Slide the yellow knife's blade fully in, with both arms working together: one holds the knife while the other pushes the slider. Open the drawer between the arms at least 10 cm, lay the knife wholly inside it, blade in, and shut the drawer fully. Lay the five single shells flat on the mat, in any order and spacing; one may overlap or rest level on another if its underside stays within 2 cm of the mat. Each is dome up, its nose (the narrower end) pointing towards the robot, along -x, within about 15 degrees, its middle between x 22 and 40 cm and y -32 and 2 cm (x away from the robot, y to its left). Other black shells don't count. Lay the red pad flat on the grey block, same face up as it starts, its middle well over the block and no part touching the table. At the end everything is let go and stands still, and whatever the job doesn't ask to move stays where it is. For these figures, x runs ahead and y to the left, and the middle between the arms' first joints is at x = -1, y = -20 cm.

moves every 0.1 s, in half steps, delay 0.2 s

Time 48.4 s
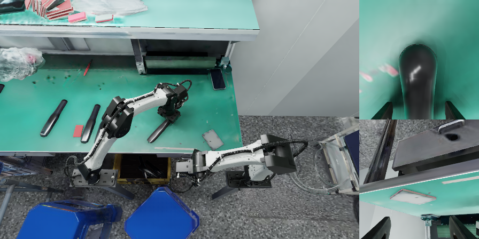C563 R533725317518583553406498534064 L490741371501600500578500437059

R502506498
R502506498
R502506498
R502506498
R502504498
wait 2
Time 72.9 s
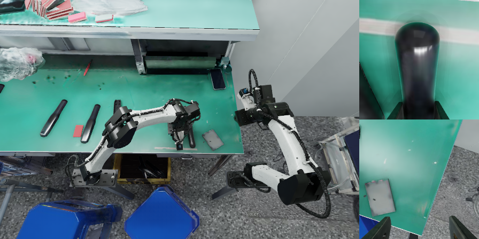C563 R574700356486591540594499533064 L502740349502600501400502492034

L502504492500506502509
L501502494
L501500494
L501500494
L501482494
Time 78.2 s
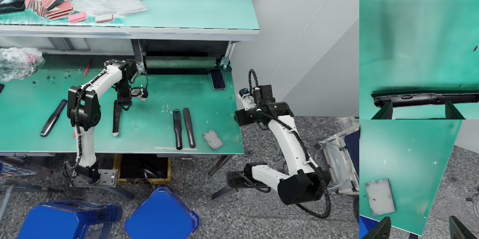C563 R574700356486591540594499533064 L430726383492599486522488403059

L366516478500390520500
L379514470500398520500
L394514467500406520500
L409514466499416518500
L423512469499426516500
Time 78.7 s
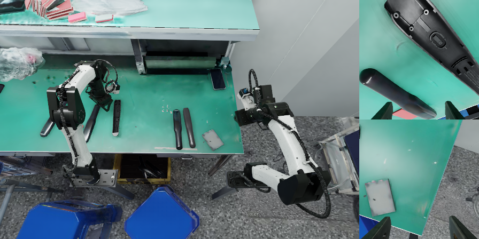C563 R574700356486591540594499533064 L401727379495597478581491442059

L436514471499440514500
L452512474500454512500
L469510484500468510500
L481508492500480508500
L491510496500490508500
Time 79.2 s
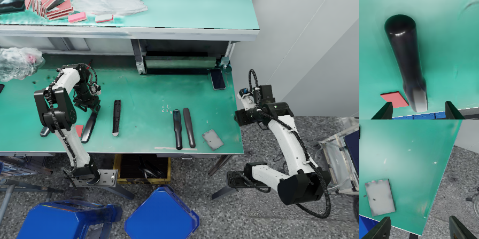C563 R574700356486591540594499533064 L388728373499597475598496480059

L493510497501494506500
L493510497501496506500
L493510497499496506500
L493508497499496506500
L494508499
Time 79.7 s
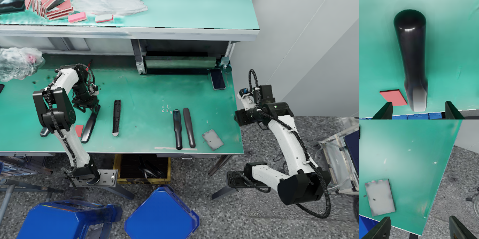C563 R574700356486591540594499533064 L387728373499597475599498485059

L496506499
L498504500
hold
hold
hold
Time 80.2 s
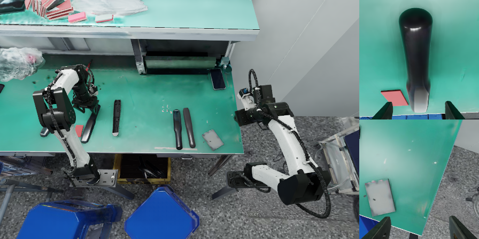C563 R574700356486591540594499533064 L386729372497597475599500487059

hold
L500520500
L498536500
L498546500
L495540503
L497540506
L497538506
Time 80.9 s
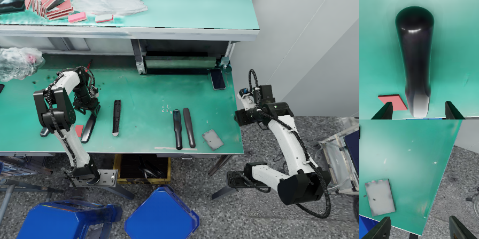C563 R574700356486591540594499533064 L386732372497597475599500487059

L498540502
L498542500
L498540498
L499540496494500499500
L496540497494500499500
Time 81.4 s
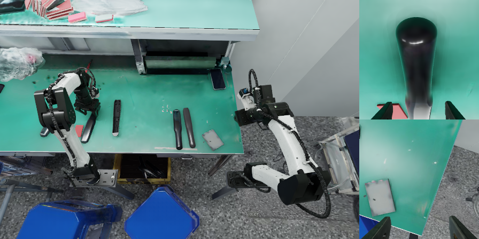C563 R574700356486591540594499533064 L386736373496597478599501487059

L496538497494500499500
L498534498494500499500
L499528496492500498500
L499526496492500498500
L499524494492500498500
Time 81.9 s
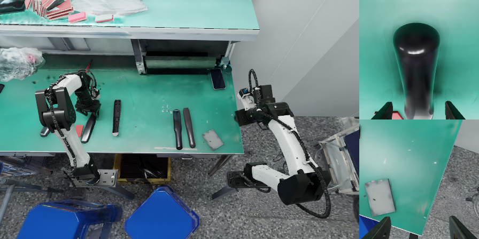C563 R574700356486591540594499533064 L386738373496598478599501487059

L499524496493500497500
L499518496
L498510498
hold
hold
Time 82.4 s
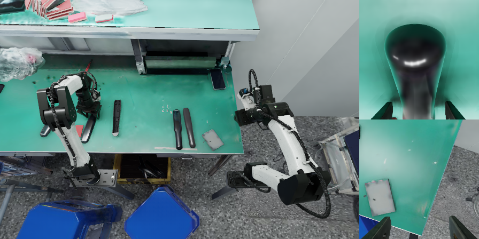C563 R574700356486591540594499533064 L386741372497597475599500487059

L500502502500500500461
L500502502500500500461
L498502502500500500480
L498502502500500500487
L498502502500500500487
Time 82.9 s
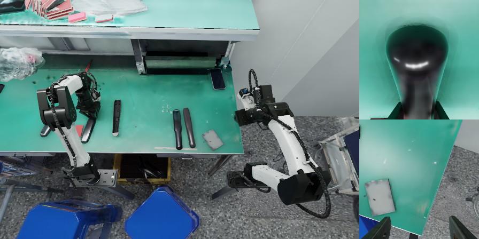C563 R574700356486591540594499533064 L386741372497597475599500487034

L498502502500500500487
L500484502
L500466502
L500438500
L503414496
L524420482496518499490
L545432470496534501490
L562440463496548501490
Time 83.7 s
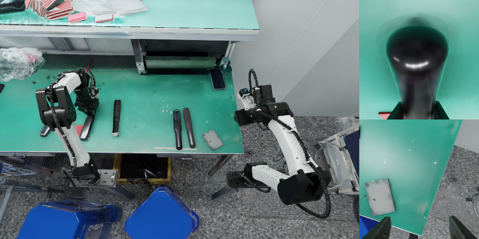C563 R574700356486591540594499533064 L385737375497597477599500488034

L575442462498558502490
L575446460496560499490
L567452460496558501490
L563454461496558501490
L561456459498558502490
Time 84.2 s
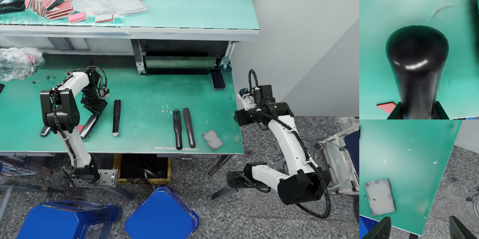C563 R574700356486591540594499533064 L396732373490597478592500461034

L563454459498558502490
L563454461500558502490
L562456465500560502490
L558460462500560502490
L558462464500558502490
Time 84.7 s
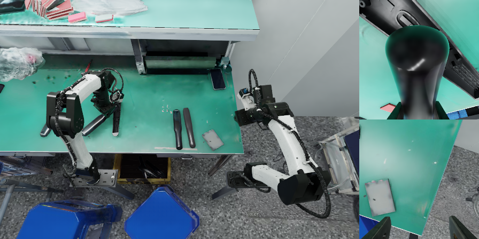C563 R574700356486591540594499533064 L410729369482597483571500429034

L557462466500558502490
L557464468500558500490
L557464468502558500490
L555466468502558500490
L557466470502558500490
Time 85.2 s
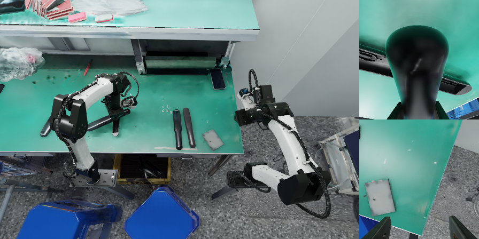C563 R574700356486591540594499533064 L421727366477597488545499411034

L558468473504560501490
L558470475504560499490
L558472475504560499490
L557472479507558497490
L559474479507558497490
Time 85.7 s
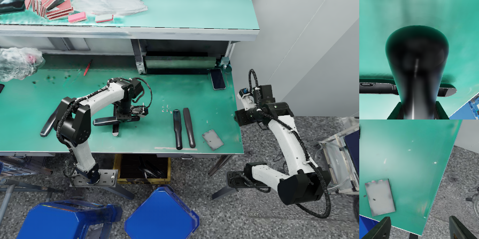C563 R574700356486591540594499533064 L432726362474596495511498401034

L559474479507558497490
L561474479507560497490
L561476481507560497490
L560476483507560495490
L562478484507560495490
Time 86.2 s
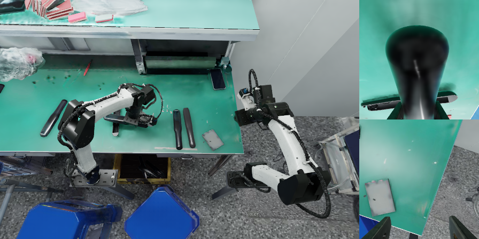C563 R574700356486591540594499533064 L444726359474596504476497403034

L564480484507560495490
L566482484507560495490
L566484484505560497490
L568486487505560497490
L570490487505560497490
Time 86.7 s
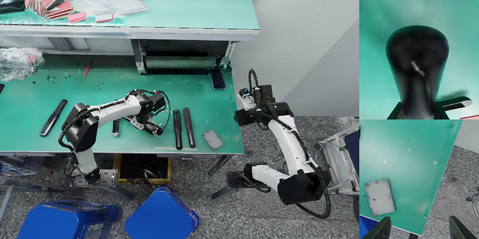C563 R574700356486591540594499533064 L455726356478597513444498417034

L573492490505560497490
L576494488505560497490
L578492489505560495490
L578492489505562495490
L578492489505562495490
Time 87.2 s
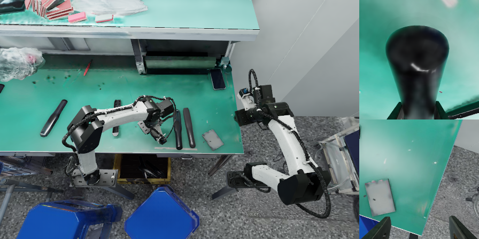C563 R574700356486591540594499533064 L466728353483597519419498441034

L580494489505562495490
L580494487505562495490
L582494485505562495490
L583492484503562494490
L564496486503546493490
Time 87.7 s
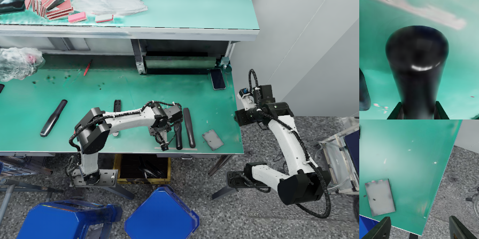C563 R574700356486591540594499533064 L478731351491597524404498472034

L543500490503530493490
L528504491502518492490
L518510489501512494490
L513518486498508498490
L509524483498508498490
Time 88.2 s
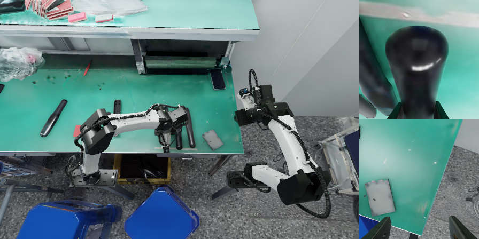C563 R574700356486591540594499533064 L486732351498596528400500492034

L509530483498506498490
L509536483498506498490
L511532484498506498490
L511528486499506496490
L511512486499506496490
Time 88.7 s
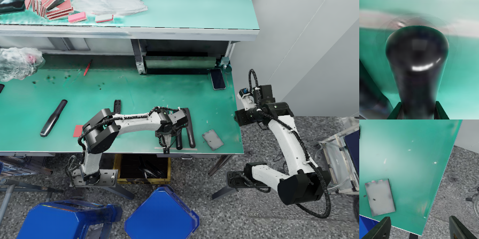C563 R574700356486591540594499533064 L486738351497596527400499492034

L513502486499506496490
L511500484499506496490
L509502483499506496490
L509502483499506496514
L509502483498506498512
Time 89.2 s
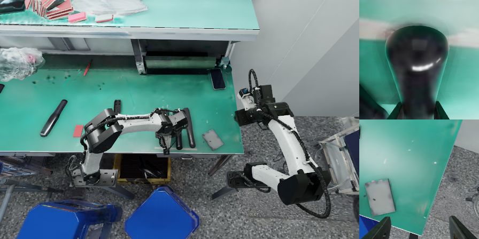C563 R574700356486591540594499533064 L485741351497596527400499492034

L509502483499506496509
L507500483498506498500
L505500483498506500500
L503500482496506499500
L503482482496506499500
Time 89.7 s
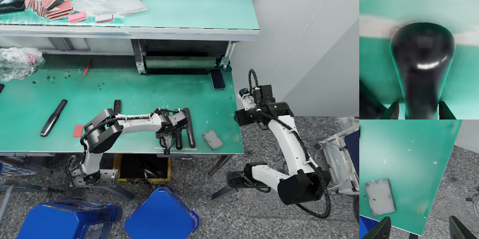C563 R574700356486591540594499533064 L486741351498596528400500493045

L503464482496504497500
L503438484496504499500
L501412484
L500384490496502497514
L499364494499500496514
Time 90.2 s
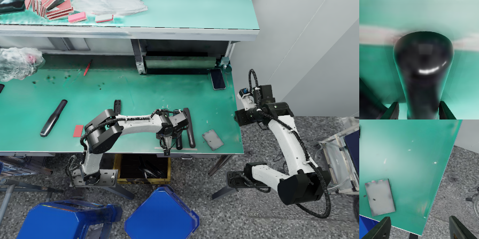C563 R574700356486591540594499533064 L487740350497596527400499494045

L493388493499500496508
L487422491
L482452488
L485462491
L491462494
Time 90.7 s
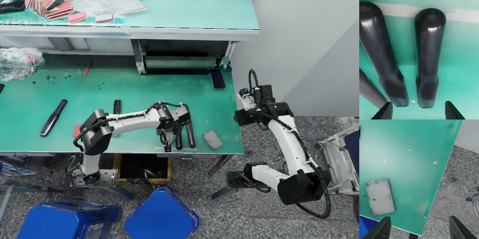C563 R574700356486591540594499533064 L488727350500596527400501495058

L493462497
L496462497
L500468500
L500480500
hold
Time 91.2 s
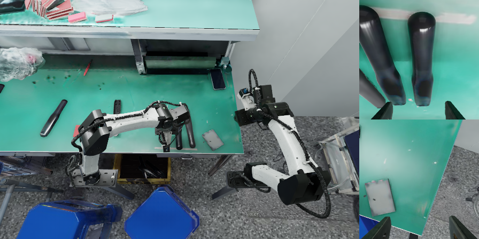C563 R574700356486591540594499533064 L487724349499597526400500495058

L498506500
L500506500
L502506500
L502506500
L502506500
L502506502
L500506502
L502504500
L502504500
L500506502
L497504506500494498500
L492506511501486496500
L487506516501476494500
L479506524502466490500
L471508533503454486500
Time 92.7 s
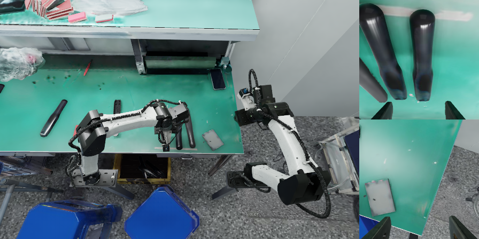C563 R574700356486591540594499533064 L487722349500596526400501493058

L466506538503444482500
L465498542505436476500
L463492546505428473500
L460490547508422469500
L458492549508416467500
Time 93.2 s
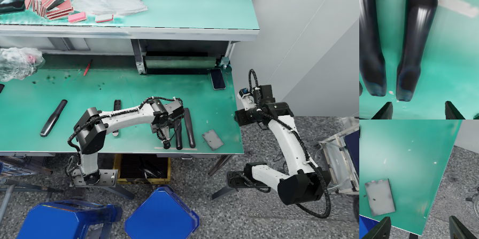C563 R574700356486591540594499533064 L480724354496597525405505468058

L454494550509412465500
L451494552509408463500
L447494551509404463500
L447494551510400461500
L444496548512398460500
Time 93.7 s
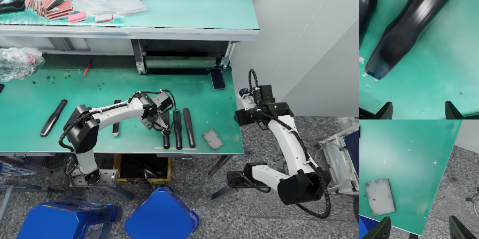C563 R574700356486591540594499533064 L469725362496596526433517427058

L442496548512396458500
L440496545512394458500
L440494547515392456500
L440494545517392456500
L439496541517394456500
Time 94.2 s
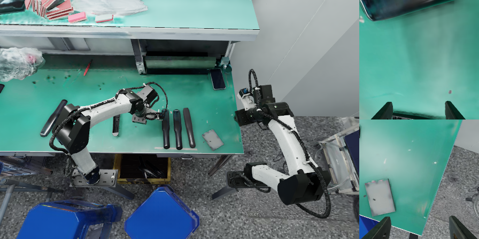C563 R574700356486591540594499533064 L455726369496596527490527404058

L439494539519396457500
L440494537519398457500
L440494535519398457500
L443492534521402457500
L445492532520406459500
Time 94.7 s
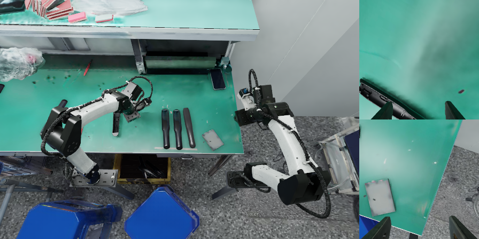C563 R574700356486591540594499533064 L439728373496595530558527423058

L448492528522410461500
L452492527521414463500
L452494525521420465500
L457492524521426467500
L459490523522432470500
